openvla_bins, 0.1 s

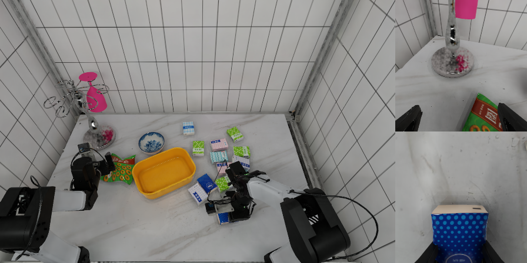R 120 312 861, -23 68 70, -16 -74 66, 45. L -408 107 934, -22 -46 86, 96 -24 12, 93. Camera 878, -1 -65 -76

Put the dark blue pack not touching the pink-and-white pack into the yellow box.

126 118 120 129 128 128 109 128 128 128 128 128 128 255
